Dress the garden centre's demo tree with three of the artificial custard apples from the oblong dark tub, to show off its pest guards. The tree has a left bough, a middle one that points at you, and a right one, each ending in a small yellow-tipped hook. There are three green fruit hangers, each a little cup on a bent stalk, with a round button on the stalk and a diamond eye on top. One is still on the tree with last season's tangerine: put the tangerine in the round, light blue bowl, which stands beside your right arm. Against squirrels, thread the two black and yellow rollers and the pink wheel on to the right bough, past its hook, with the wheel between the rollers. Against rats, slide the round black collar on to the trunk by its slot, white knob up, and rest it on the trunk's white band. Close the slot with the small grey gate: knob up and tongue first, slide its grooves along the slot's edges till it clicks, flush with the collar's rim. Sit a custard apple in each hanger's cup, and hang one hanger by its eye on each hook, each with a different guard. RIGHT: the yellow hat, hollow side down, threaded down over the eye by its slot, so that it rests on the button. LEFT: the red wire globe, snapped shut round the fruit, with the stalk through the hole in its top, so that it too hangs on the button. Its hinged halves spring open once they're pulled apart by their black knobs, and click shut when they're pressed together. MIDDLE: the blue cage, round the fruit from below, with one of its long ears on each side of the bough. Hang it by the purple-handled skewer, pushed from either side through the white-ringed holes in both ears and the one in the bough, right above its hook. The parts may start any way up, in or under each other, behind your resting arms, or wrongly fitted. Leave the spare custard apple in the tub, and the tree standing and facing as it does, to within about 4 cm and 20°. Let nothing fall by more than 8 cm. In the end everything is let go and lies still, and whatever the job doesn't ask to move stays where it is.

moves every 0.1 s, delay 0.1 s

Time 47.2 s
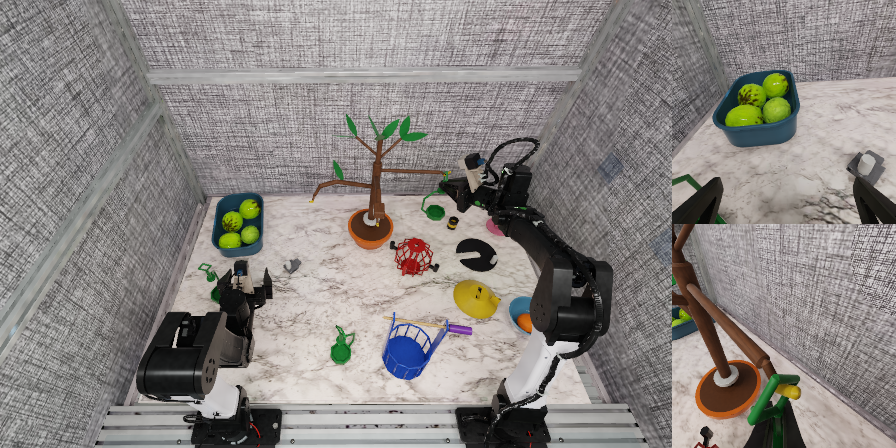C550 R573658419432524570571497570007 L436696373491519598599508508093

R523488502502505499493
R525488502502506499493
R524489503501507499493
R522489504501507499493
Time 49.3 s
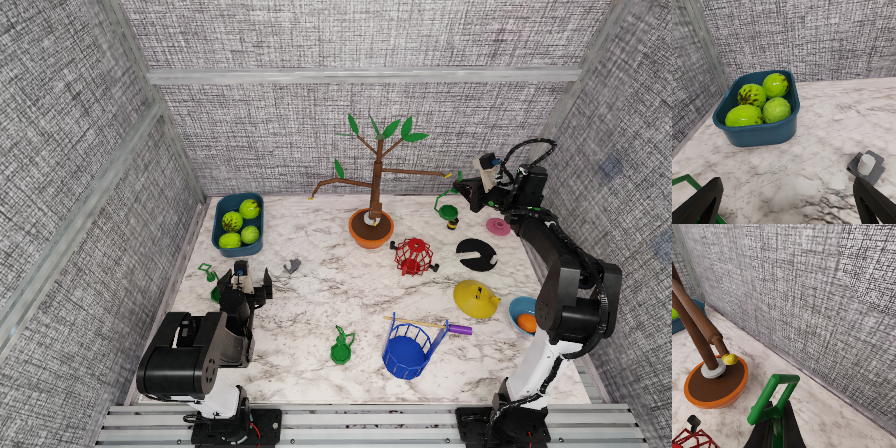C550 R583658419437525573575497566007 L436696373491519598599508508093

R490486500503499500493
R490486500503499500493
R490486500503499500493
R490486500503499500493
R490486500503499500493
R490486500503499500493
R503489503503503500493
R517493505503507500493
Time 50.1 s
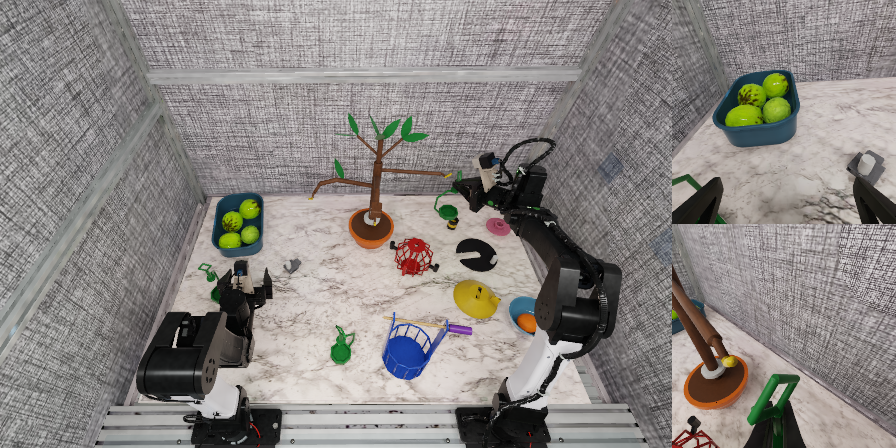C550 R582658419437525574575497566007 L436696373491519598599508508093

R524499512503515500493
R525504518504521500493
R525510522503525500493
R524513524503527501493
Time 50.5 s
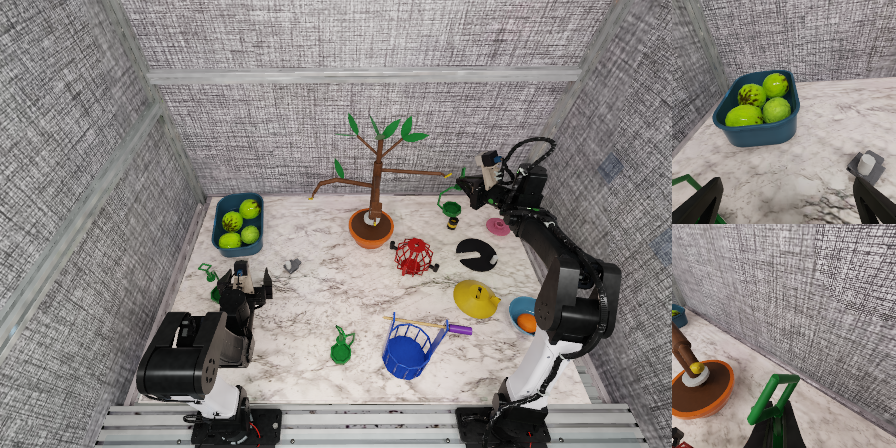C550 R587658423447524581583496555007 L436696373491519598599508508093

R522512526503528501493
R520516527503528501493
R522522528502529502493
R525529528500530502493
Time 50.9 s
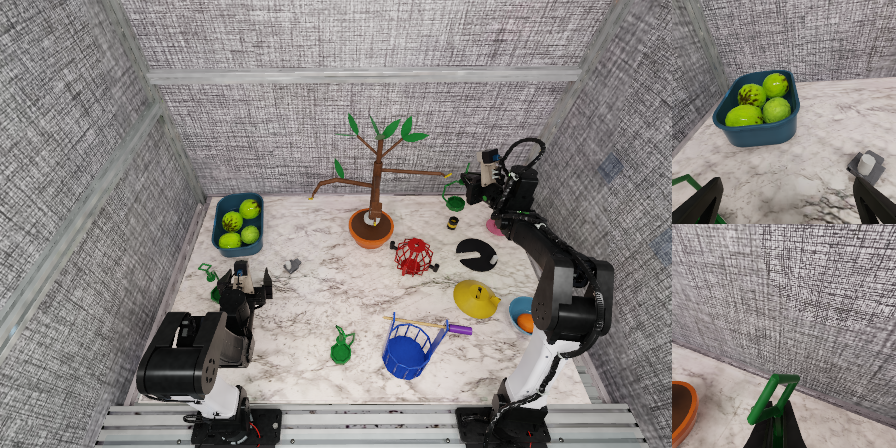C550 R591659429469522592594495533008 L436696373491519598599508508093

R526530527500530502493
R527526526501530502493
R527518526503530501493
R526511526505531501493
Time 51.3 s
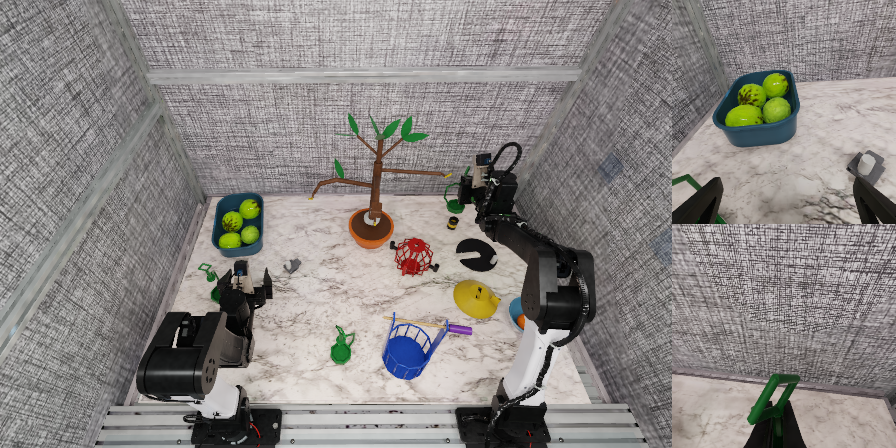C550 R597670438497525597600497504008 L436696373491519598599508508093

R526510526505531501493
R526512524505531501493
R526516523504531501493
R527519521503531501493
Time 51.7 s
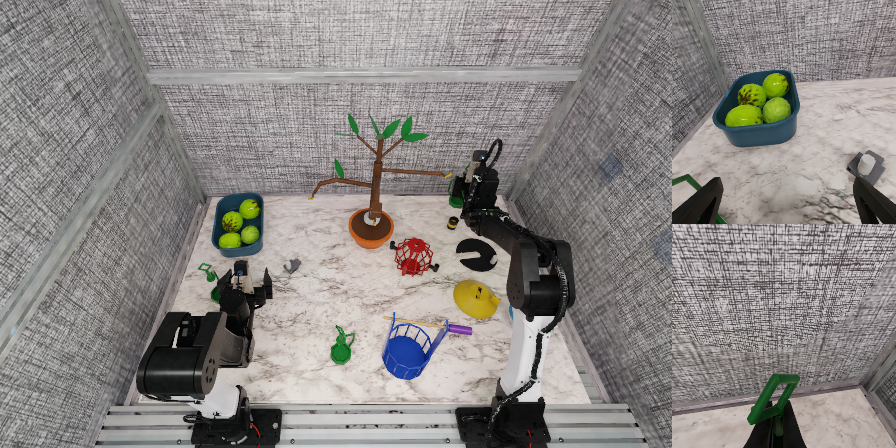C550 R603672446523521595597497477008 L436696373491519598599508508093

R523524515501526501493
R518528508500520501493
R515530503498515500493
R511527502499511500493
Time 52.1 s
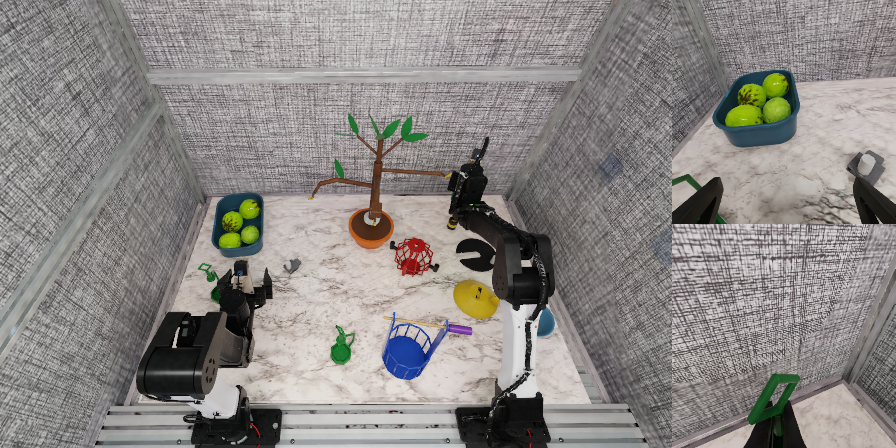C550 R607675450541520589591499459008 L436696373491519598599508508093

R507523502499507500493
R503520501500504500493
R501518501
R500519502
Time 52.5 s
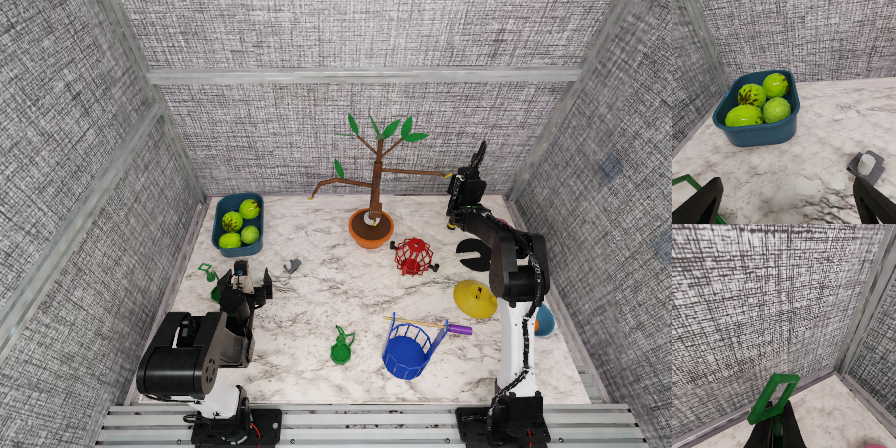C550 R609680450546521586588498453007 L436696373491519598599508508093

R499521502
R499524501
R499522501
R499519500
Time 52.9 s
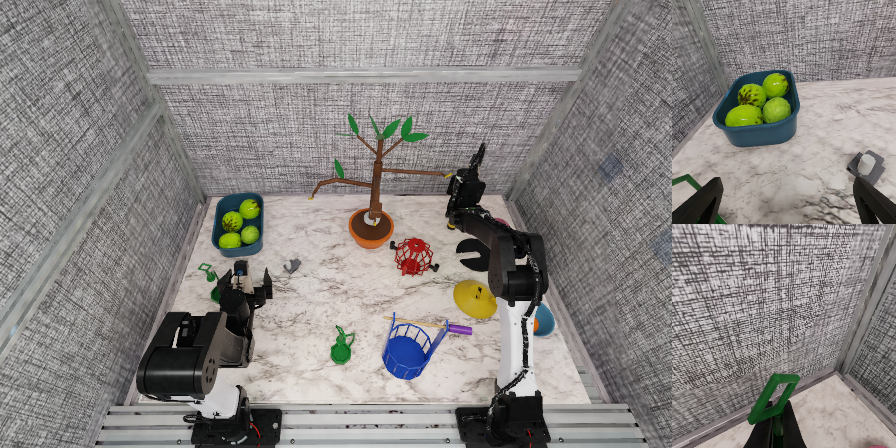C550 R609681451546520586588499453008 L436696373491519598599508508093

R500518499
R500518499
R500519499
R500519499
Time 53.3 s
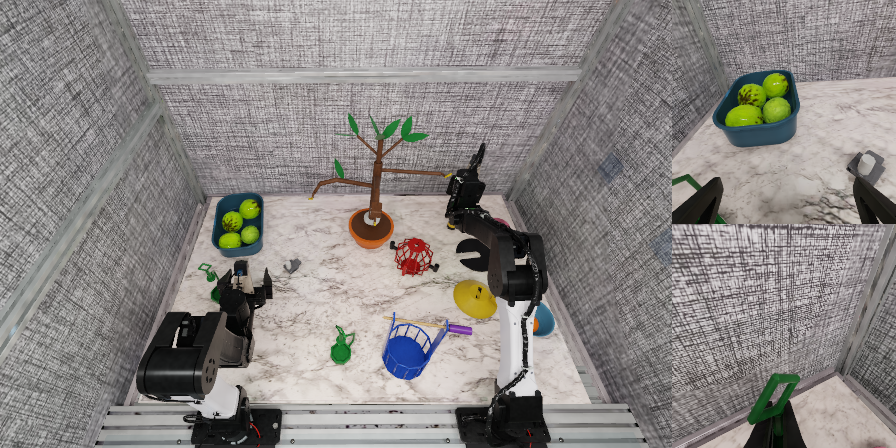C550 R609681451546519587588499453008 L436696373491519598599508508093

R500520499
R500520499
R500520499
R500520499
R500520499
R500519499
R499512499
R499503500
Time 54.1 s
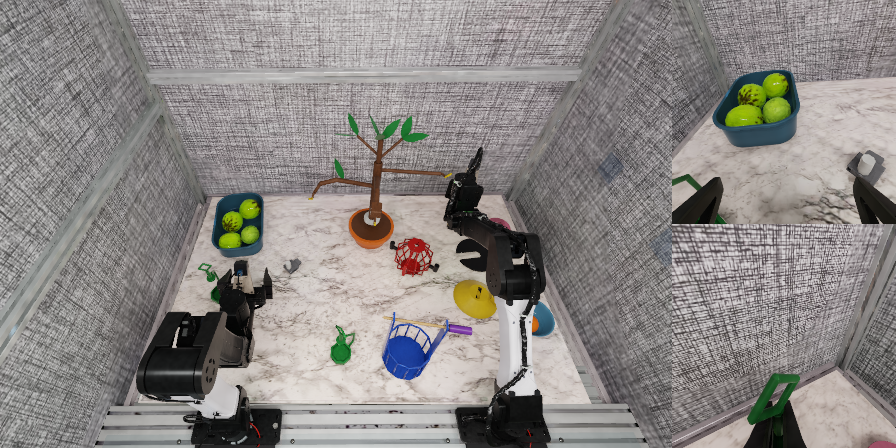C550 R609687451547521586588498452008 L436696373491519598599508508093

R500496500
R500494500
R500495500
R500496500
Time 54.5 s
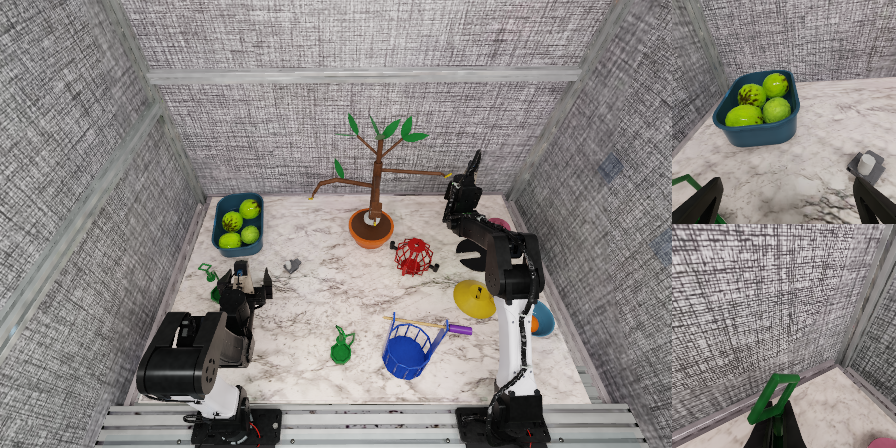C550 R609687451547521586588498452008 L436696373491519598599508508093

R500496500
R500496500
R500496500
R500496500
R500496500
R500497500
R500496500
R500497500
R501501500
R501504500
R501507500501499501493
R501508500
R501511500
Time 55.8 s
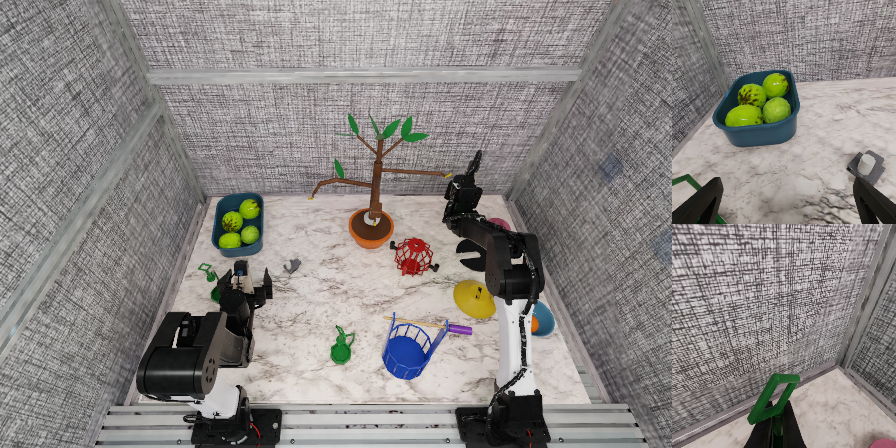C550 R609687451547520586588499452008 L436696373491519598599508508093

R501512501
R501515501
R502517501499498501493
R501515501
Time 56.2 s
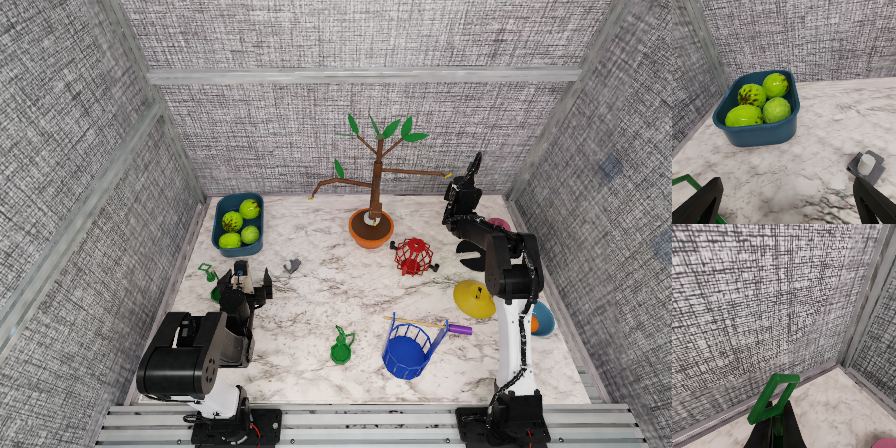C550 R609688451547519586588499452008 L436696373491519598599508508093

R501511501
R501507502
R502507502
R502507501
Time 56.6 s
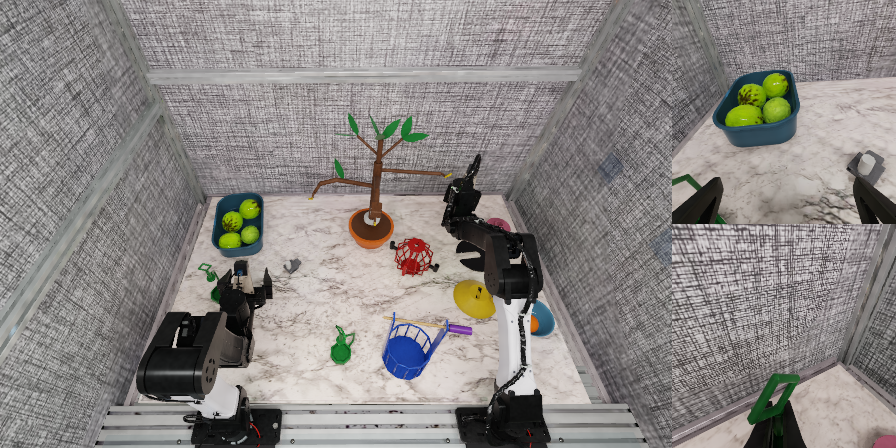C550 R609689451547519586588500452008 L436696373491519598599508508093

R502507501
R502507501
R502507501
R502508501
R501507501
R500506501
R501505501
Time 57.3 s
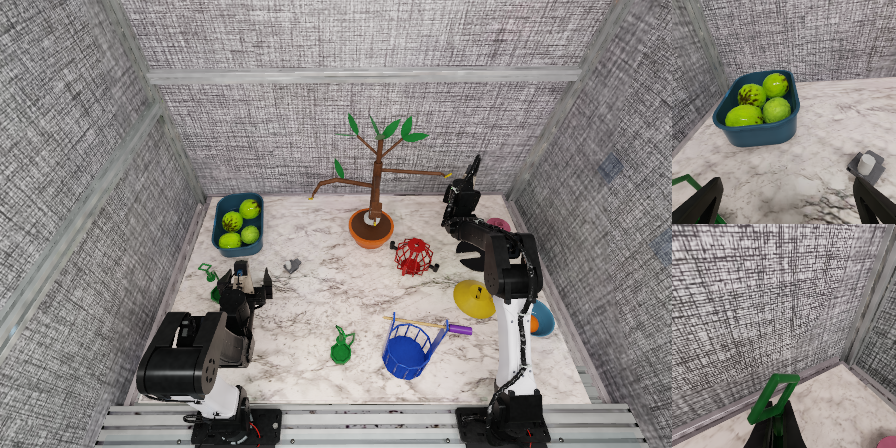C550 R608690451546520587589500454008 L436696373491519598599508508093

R501504501
R501504500
R502503500
R502503500
R501503501
R502503501
R502503500
R502503500
R502502500
R502502500
R502502500
R502502500
R502502501
R502502500499500500523
R502502500500500500523
R502502500500500500518
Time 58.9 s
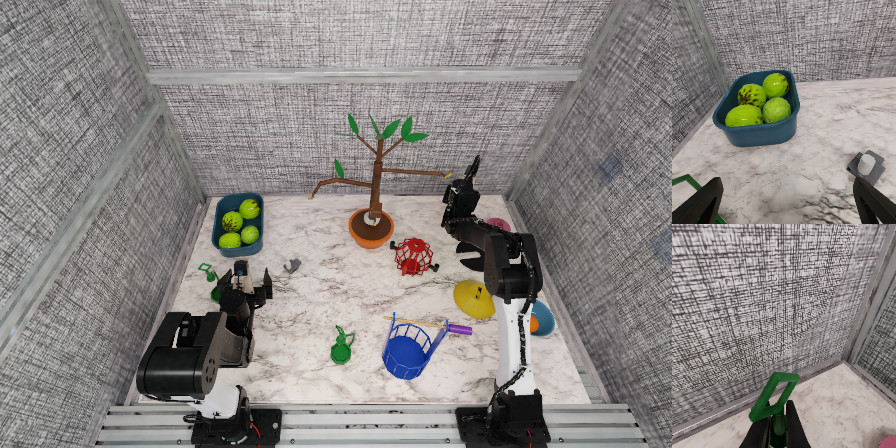C550 R608690451545520587589500454029 L436696373491519598599508508093

R502502500
R502503500
R502504500
R502504500
R502503500
R502503500
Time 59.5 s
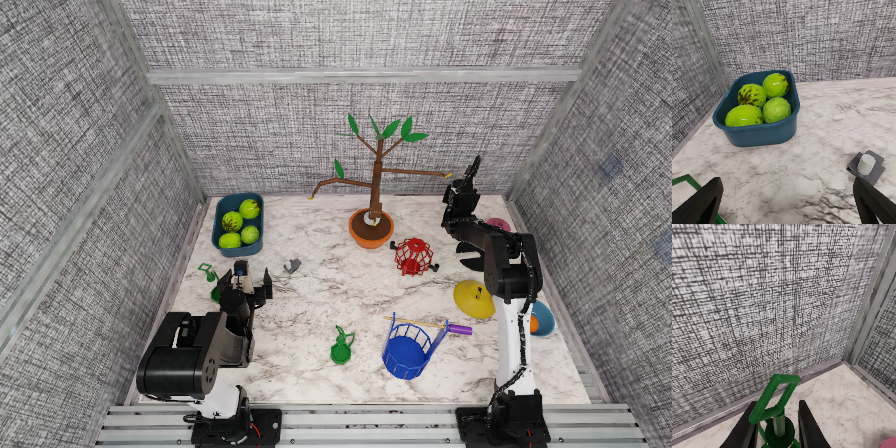C550 R608690451545520587589500454029 L436696373491519598599508508093

R502502500
R502502500
R502502500
R501502500
R501502500
R501502500
R501502500
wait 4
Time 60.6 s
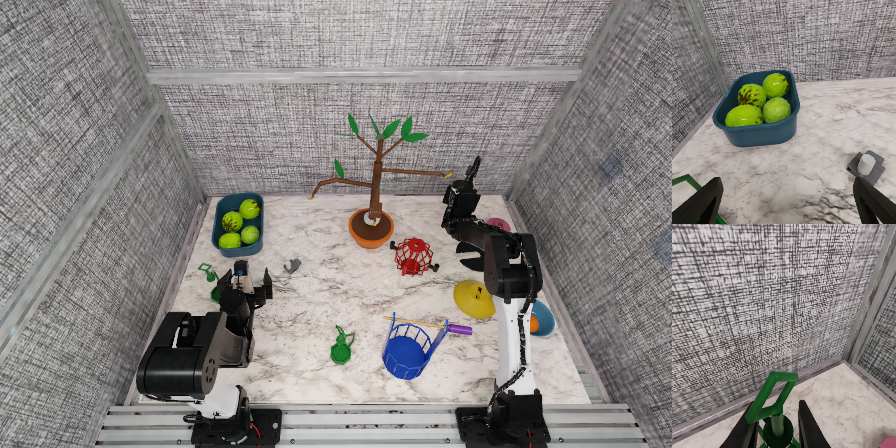C550 R609691451545520587589500454029 L436696373491519598599508508093

hold
hold
R496498491 L513508500499501498480
R493496482499501500500 L526516500498503497480
R490493477 L532520500497503496488
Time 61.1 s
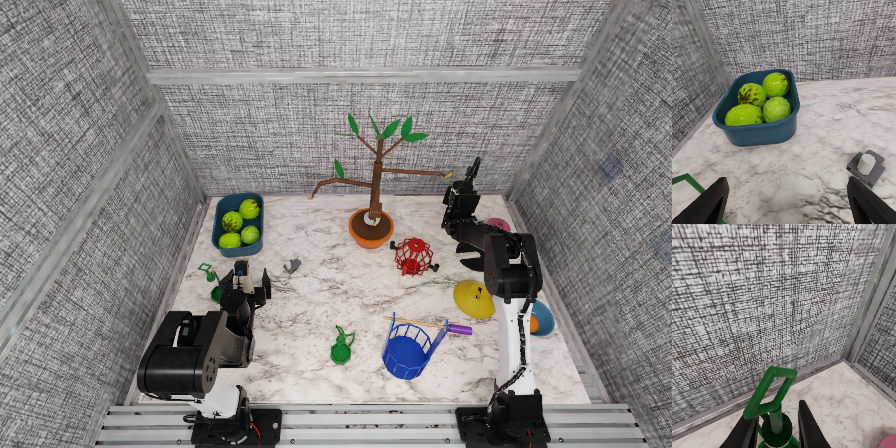C550 R609694449545521587589500454029 L440699373493521598600508506074

R491483470500500500500 L532519499498502495478
R490485465499498500500 L529514500500500494479
R491483465 L527512501500500493489
R496476467503494500500 L524510507501499493487
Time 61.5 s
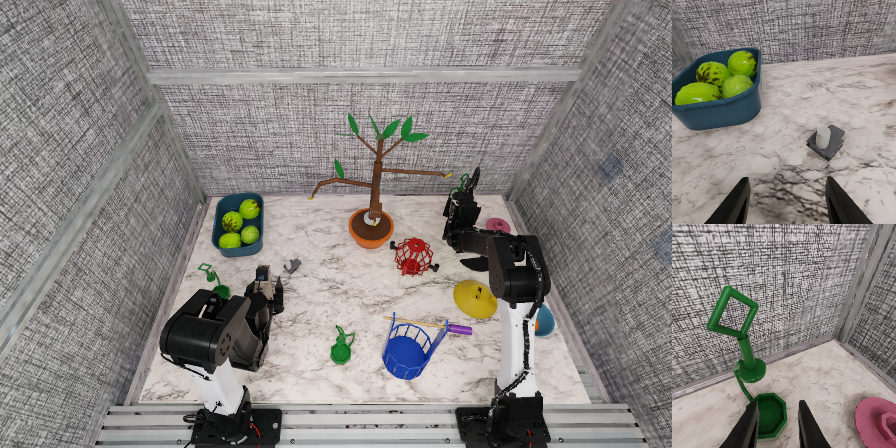C550 R608699440545527585589496454029 L451707372499527596600506499053

R500470467505491501500 L521507513502498493487
R504471467505488501500 L520508515502499494493
R508473467504487501500 L513506519502498495500
R510476468504487500500 L505503522503498496500
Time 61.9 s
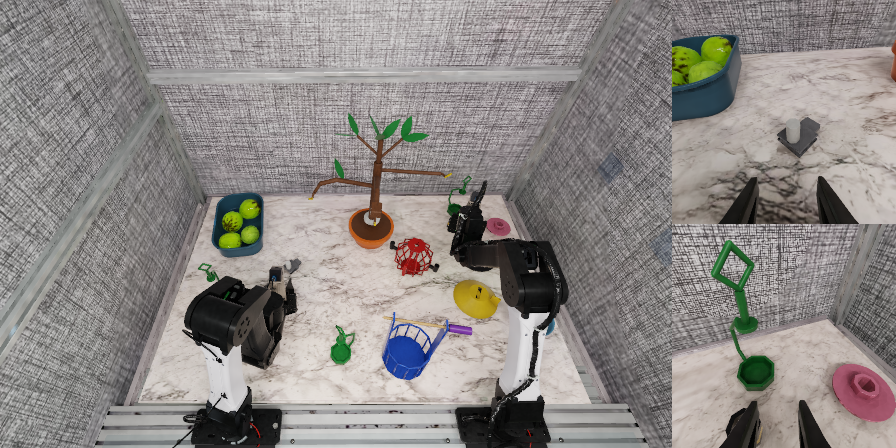C550 R610701425537533587592497462029 L460713375503529596600502497041

R507479469503486500500 L501501524503498497500
R504481469503485499506 L500501516502498498500
R504482468503484499506 L499500509
R504482468503484499500 L498500503
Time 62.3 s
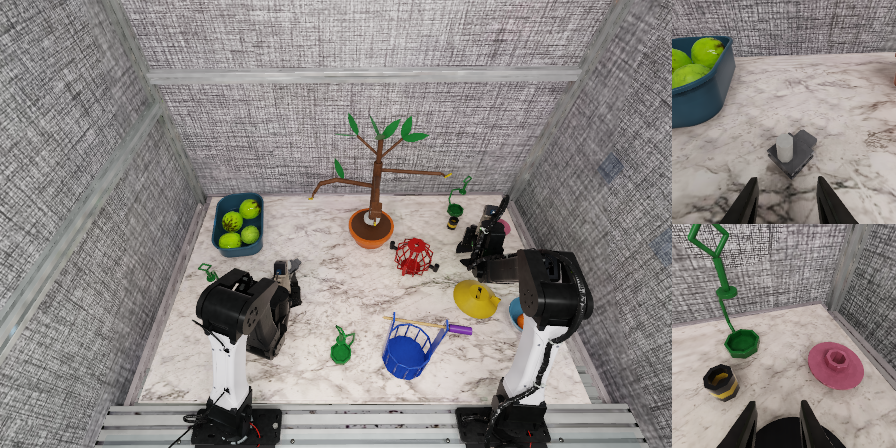C550 R615704413527538589596497472035 L461713381502527596600501498041

R505483468503484499500 L498501502
R504483468503483499500 L498500502
R503485468503483498500 L498501502
R502487467502483498500 L498501502
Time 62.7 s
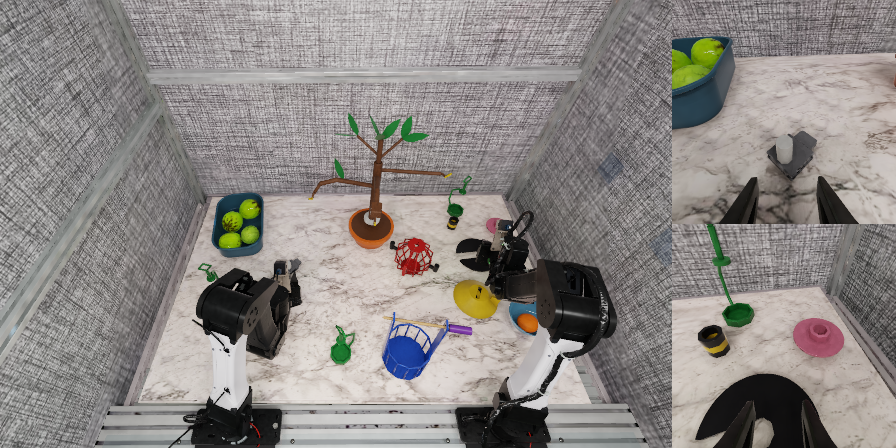C550 R620707400516542589599499483035 L461713381502527596600500498041

R502489467502482498500 L498501502
R502490467502482498500 L498501502
R502493468501482498500 L498501502
R499496471500482498500 L499500502
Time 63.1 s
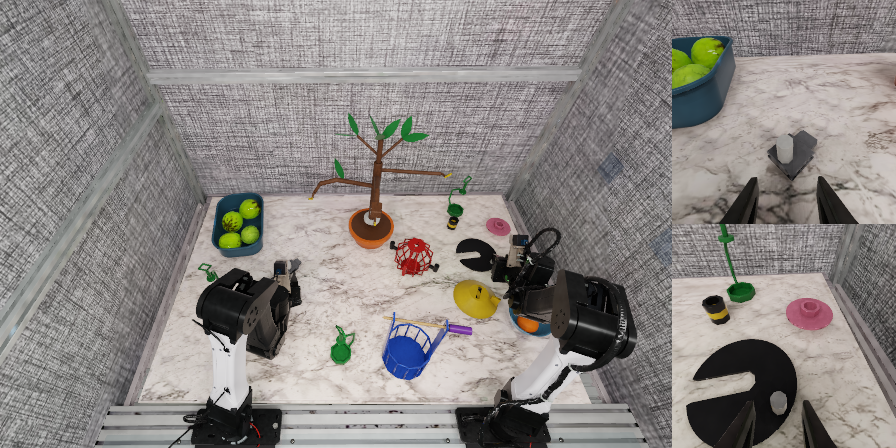C550 R625708388506544590600499494035 L461713381502527596600500498041

R496498475499483498500 L500499502
R494499479499484498500 L500498501
R491496486500487498500
R489496497501490498500
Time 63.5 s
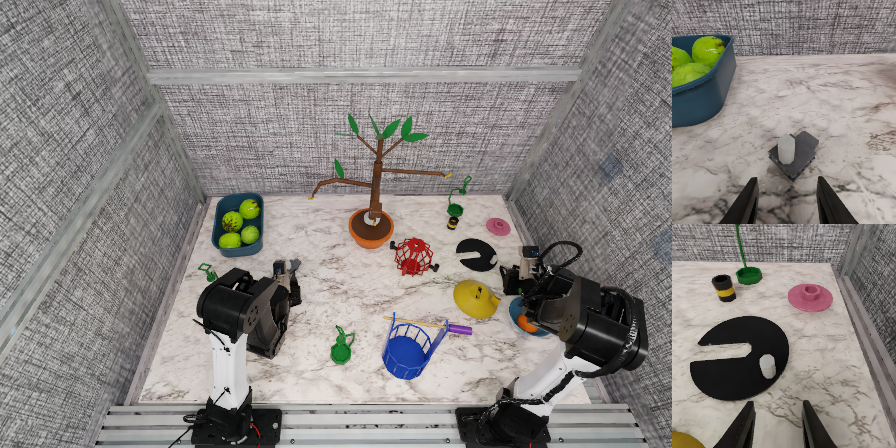C550 R628710381496546589600499505035 L460713381502527596600500498041

R488496505502493499500
R491496508502495499500
R492498510501496499500
R493497513502496499500
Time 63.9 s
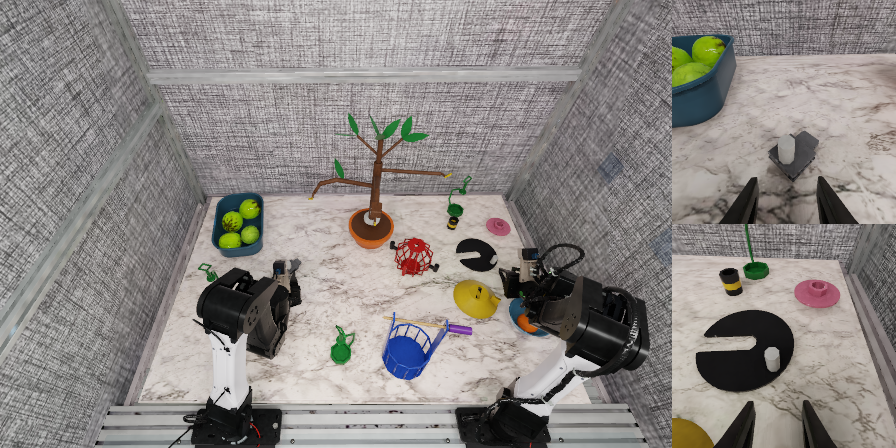C550 R626712381493547588600500507035 L460713381502527596600499498041

R494495515503496498500
R495495515503497498500
R495494513503497498500
R496492510503498498500
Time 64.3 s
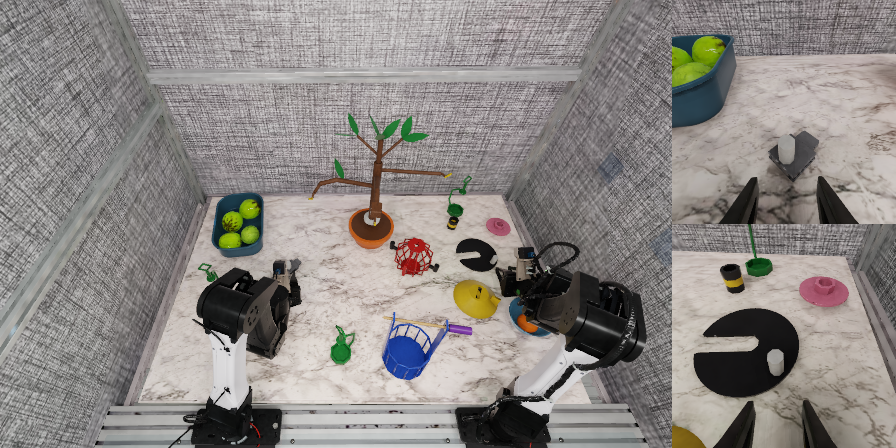C550 R625714383492547588600500510035 L460713381502527596600499499041

R498491508503498498500
R498490507503499498500
R498491507503499498500
R498491507503499498500
R498491507502499498500
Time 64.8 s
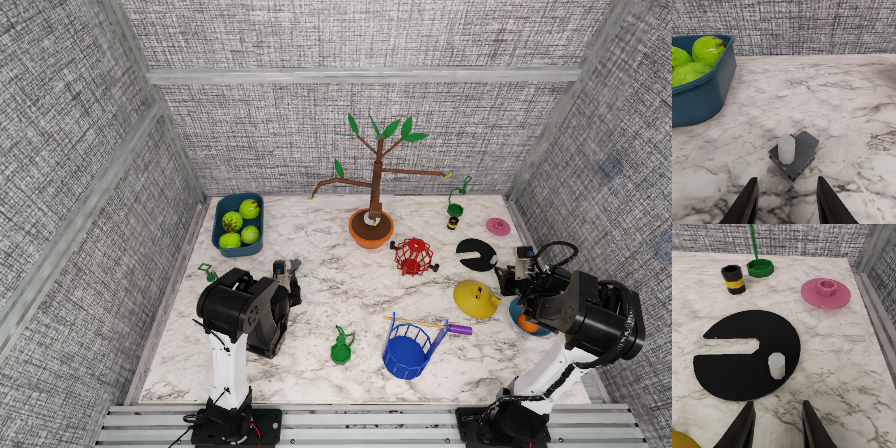C550 R625713384492546588600500510035 L460713381502527596600499499041

R497492506
R497492506
R498492506
R498492506
R498492506
R498492506
R498493506
R498493505
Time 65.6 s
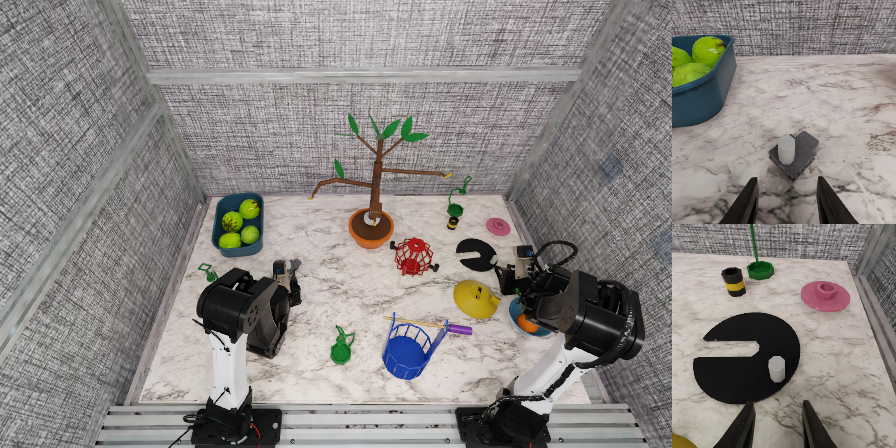C550 R625713385492546589599499510035 L460713381502527596600499499041

R498495503
R498495503
R498495503
R498495503
R498495503
R499495502
R500496501
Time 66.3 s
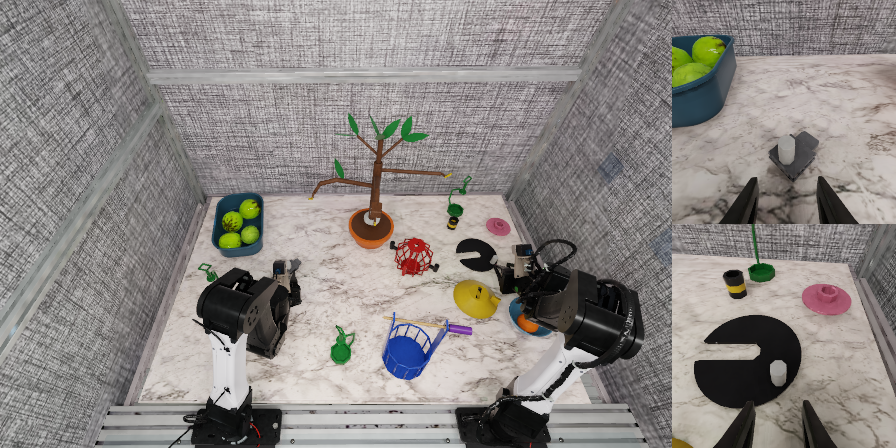C550 R625712385491546589599499510035 L460713381502527596600499499041

R500497501
R500496501
R500496501
R500496500
R499500507 L500502508
R498504514 L500503515
R498508518 L500505520
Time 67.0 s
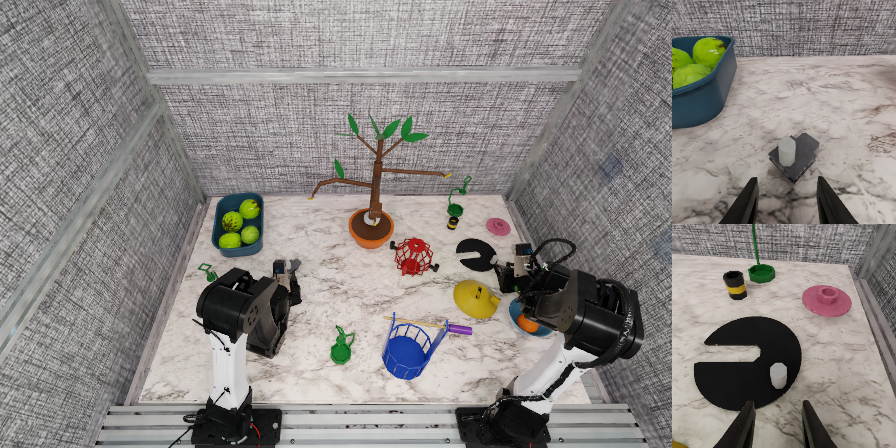C550 R624712387491545589599498511035 L460711383501525597600499500041

R498511517 L501513517
R500510513 L502520511495501502500
R501504509 L503522504494502502500
R501502509 L503521503494502502500
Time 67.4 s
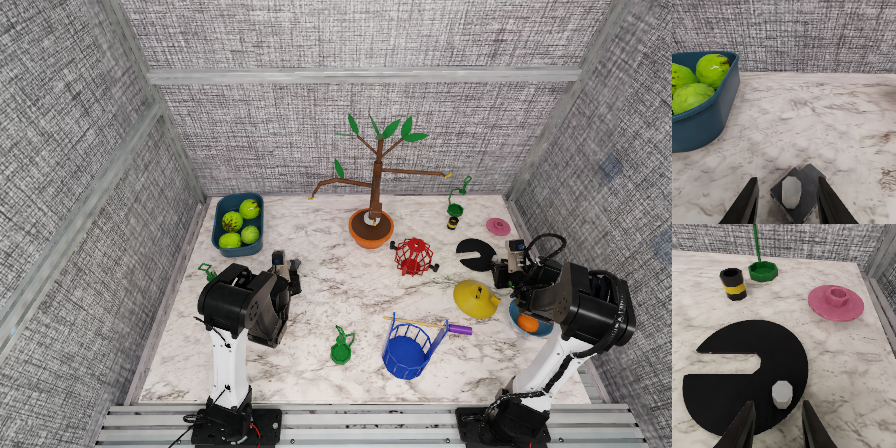C550 R623715391491546588599498512035 L460710389499521598600497501041

R501502508 L502520504494502502500
R500504510502500500500 L502519506495501502500
R500505509 L502520506494501502500
R500505509 L502522505494502502500
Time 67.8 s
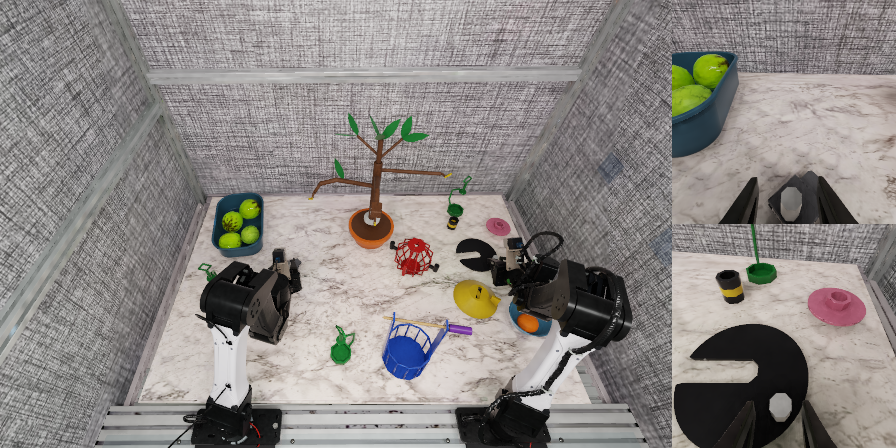C550 R623716394491546588599498512035 L460711392499521598600497501041

R500503507 L502521503494502503500
R500501505 L502521500494502503500
R501501503 L502519498494502502500
R501501502 L503518498494502502500
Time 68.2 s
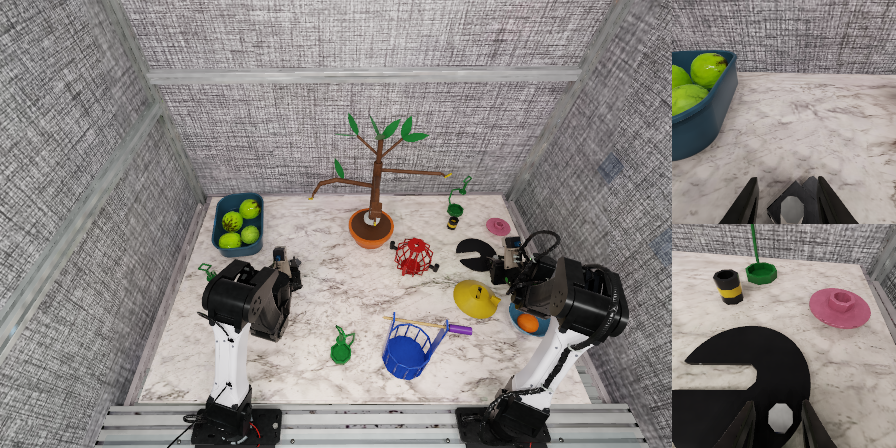C550 R623717395491546589599498512035 L460711393499521598600497502041

R501501502 L503518498494502502500
R501501502 L503518498494502503500
R501501502 L502518498494502503500
R501501501 L502518498494502502500
R500502501 L502518497494502502500
L502517497494502502500
L503517498494502502500
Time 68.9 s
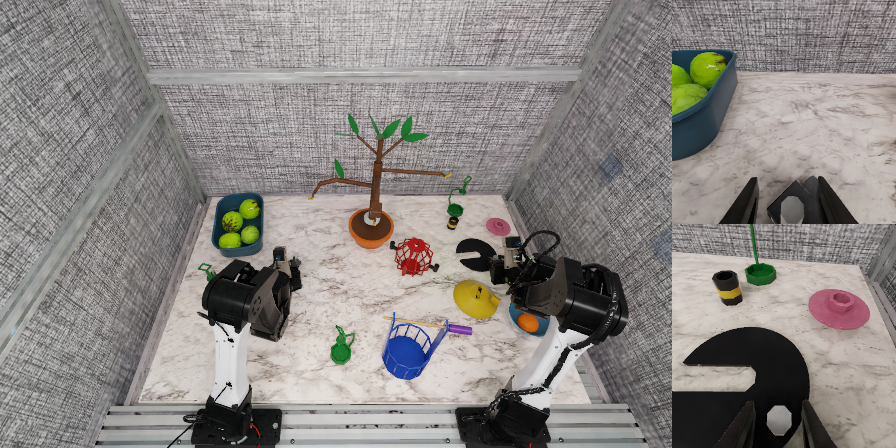C550 R623717395491545589599498511035 L460712393499521598600497502041

L503517497494502502500
L503517498495502502500
L503516498495502502500
L503516498495502502500
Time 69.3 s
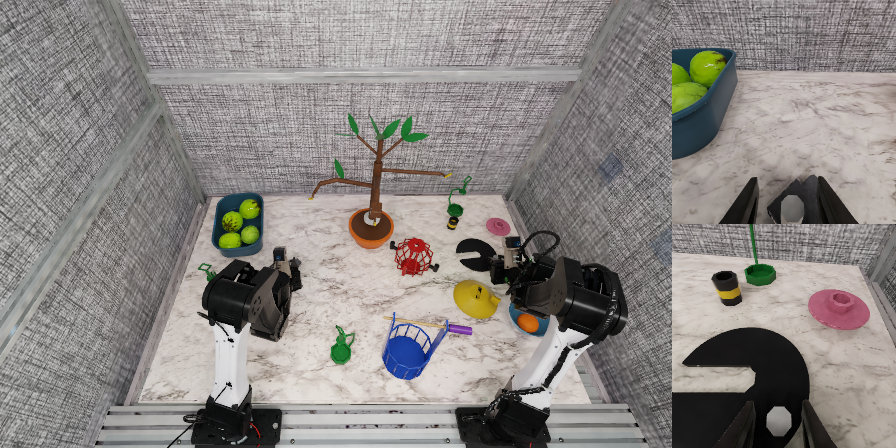C550 R623717396491545589599498511035 L460712393499522598600497502041

L503516498495502502500
L503516498495502502500
L503516498495502502500
L502515498495502502500
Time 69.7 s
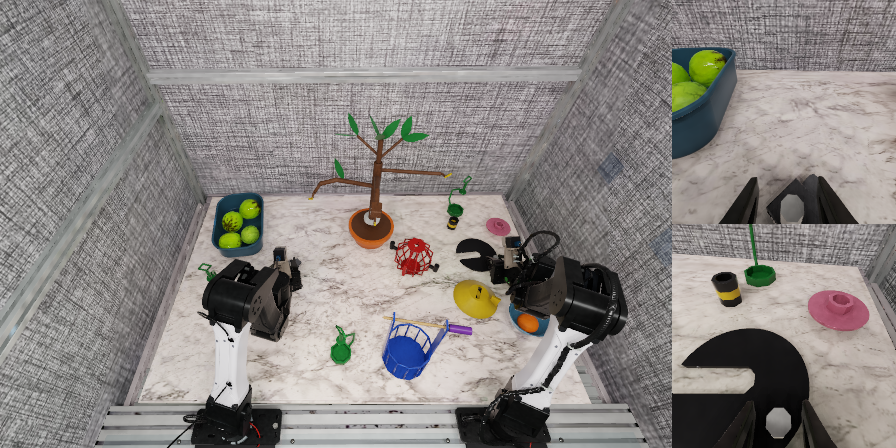C550 R623717396491544589599497511035 L460713393499522597600497501041

L502511498496501502500
L501506499
L501503499
L501502499
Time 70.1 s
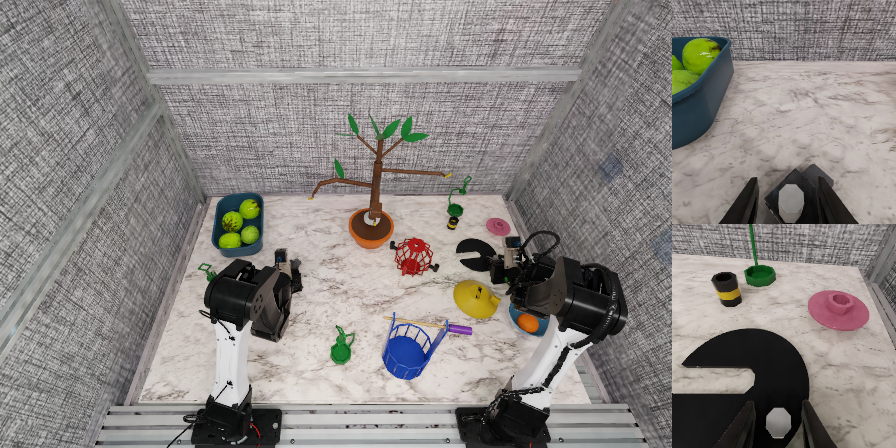C550 R623717396491544589599497511035 L460715392500526597600498501041

L501502499
L501502499
L501502499
R500501499500500500465 L501502499500501501460
R500501499500500500465 L500501499500500501460
R500500499500500500485 L500501500500500501482
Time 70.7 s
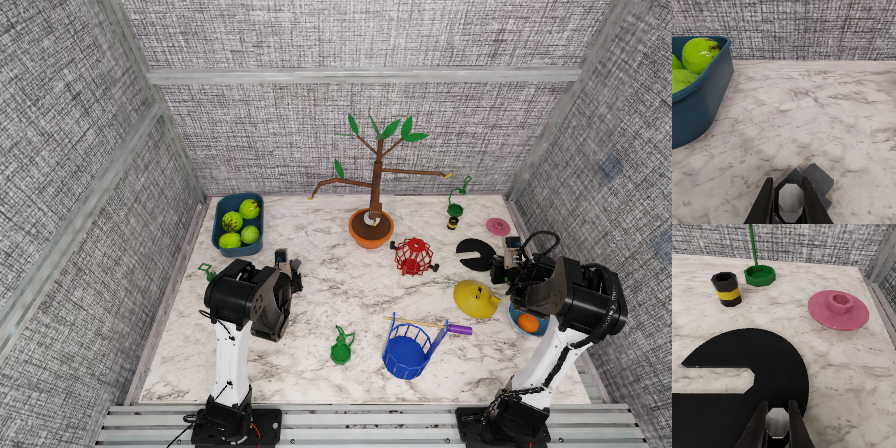C550 R623717396491544589599498511015 L460716392500526597600498501014

R500501499500500500485 L501501500500500501487
R500501499500500500485 L500501500500500501487
L500501500500501501487
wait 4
R500487499 L501489499
R500474499 L501476499
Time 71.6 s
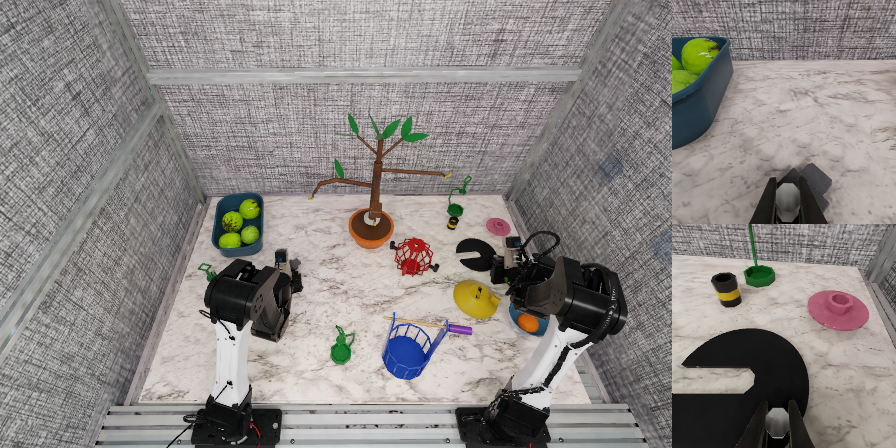C550 R623717396491544589599498511015 L460716392500526597600499500014

R492463503 L508463500499503500490
R486452508500499500490 L516452502501506500490
R475454516501498500490 L527459503500511500490
R469461521500497501490 L537472505499515500490
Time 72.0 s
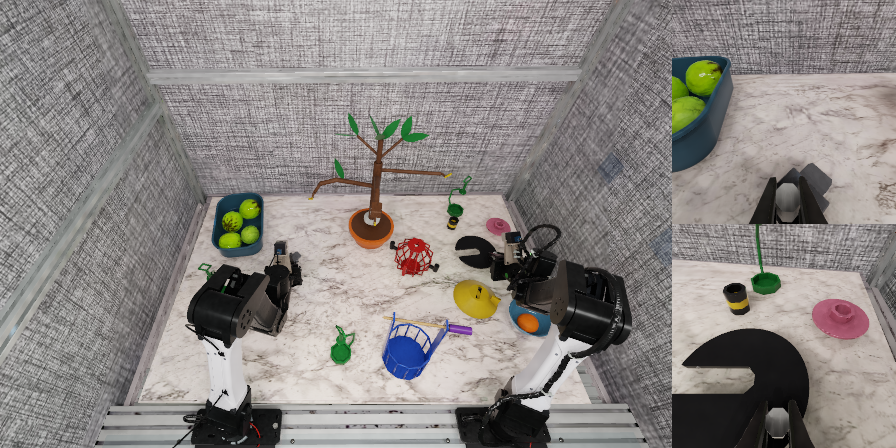C550 R619709397490546588599498513015 L463703394504524597600499496014

R472471519 L538484504497516501490
R472474518498500502490 L540484503497517501490
R472471519499501502490 L541476504499518500490
R475466520 L539471505502517499490
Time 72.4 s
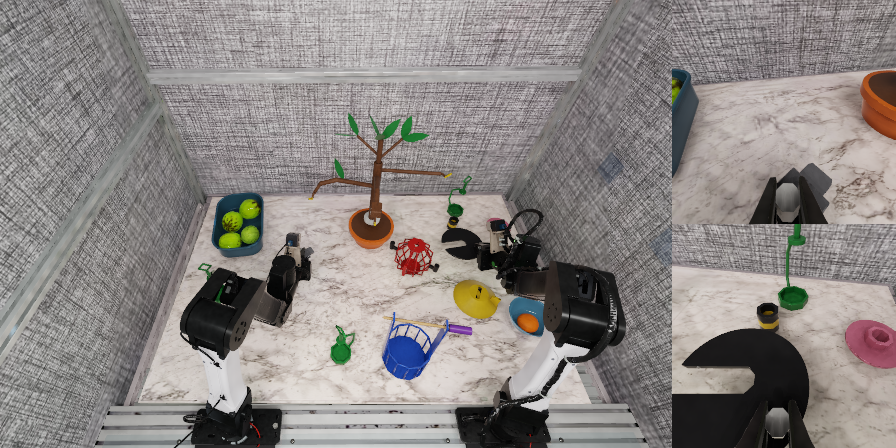C550 R607707402485550585599500517015 L474701395519529594598499480014

R473462521502500501490 L540469507503516499490
R473461522502501502490 L540472508502516499490
R475463520 L536474508502514499490
R472463520503500502490 L529478511502511499490
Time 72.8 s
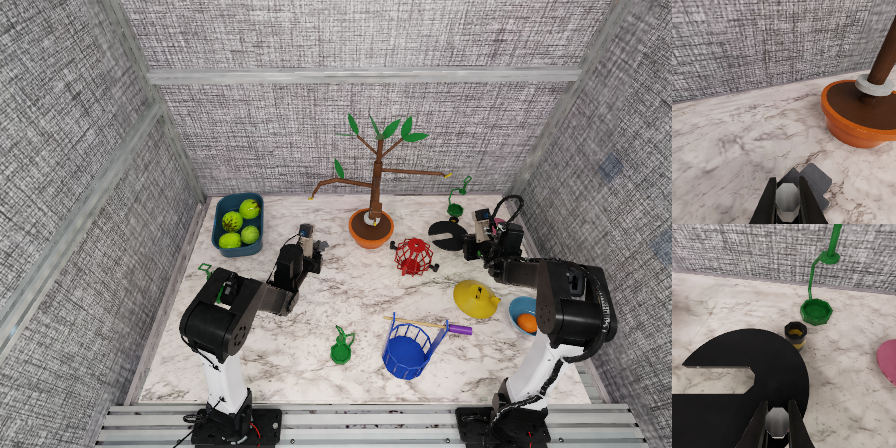C550 R598703407483551584598501519015 L484695398532527591594499467014

R470466519502499502490 L523486513501507500490
R473467518 L518491514500505500490
R469470515503497500490 L516497515499503500490
R466476511504496500490 L513498515
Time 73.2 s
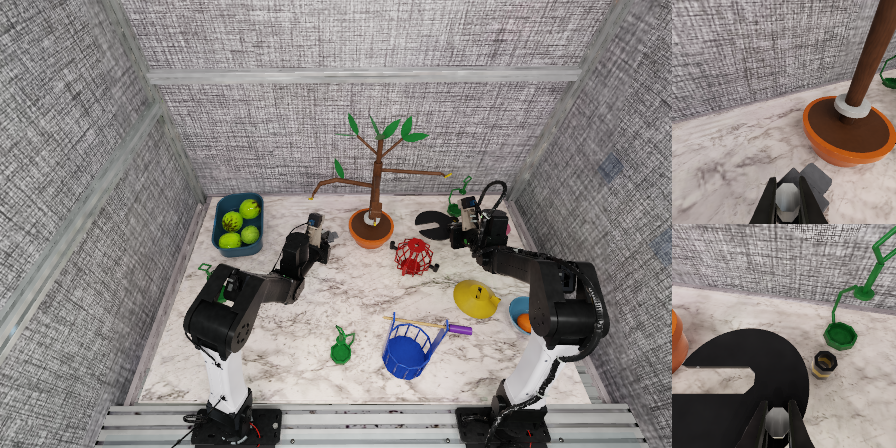C550 R587696413479550584597502523015 L491691403539525588592499460014

R468482508504495499490 L511497514
R465482508505495499490 L512496515
R463482510506494499490 L513495517
R470482510506495499490 L512495515
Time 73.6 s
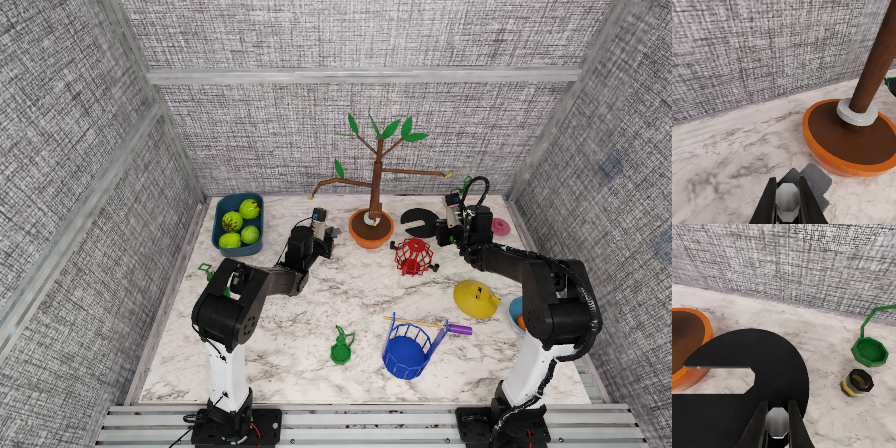C550 R574694414474549583595500530015 L494692409540527588591499459014

R474482516506497500490 L508495509
R479482521506499500490 L505495503
R487482520506501501490 L504495501
R488481519505501501490 L504494501
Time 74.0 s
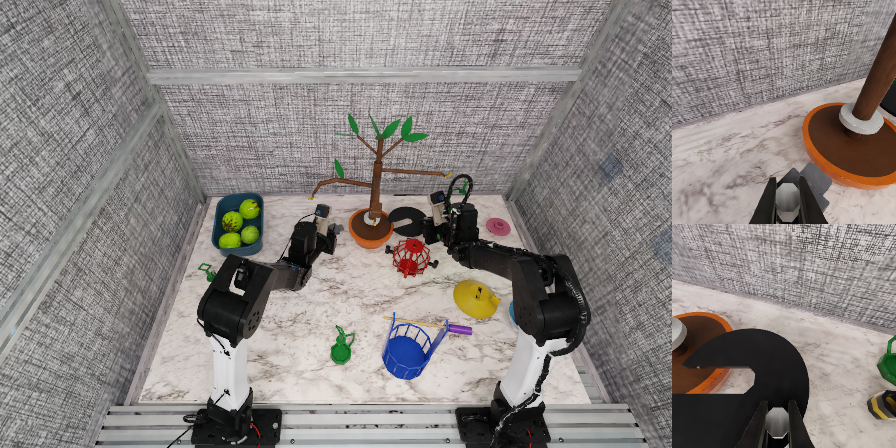C550 R565694417470548582594499535015 L495692411540527588591499459014

R490481518505502501490 L504493501
R489481520505502501490 L504493501
R492483515504501501490 L504493501
R494485512503501501490 L504493501
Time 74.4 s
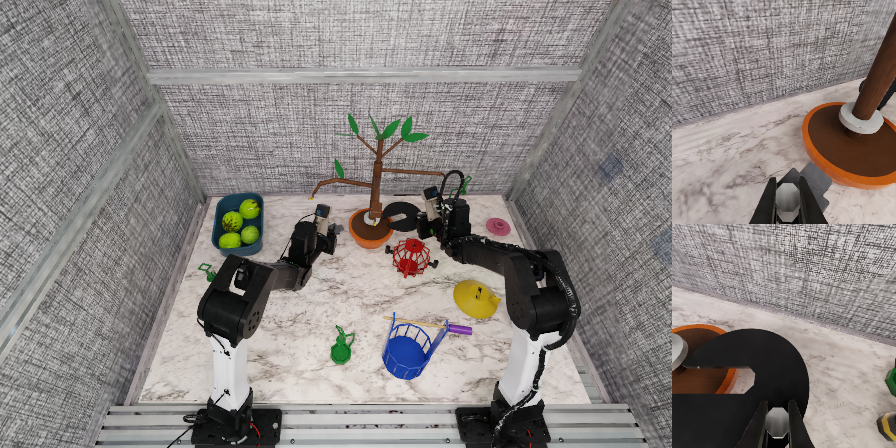C550 R562693421470546583594498534015 L495692411540527588591499459014

R496486512502502501490 L502495501
R494486513502502501490 L501496500
R493486512 L500497500
R493487511 L499497500
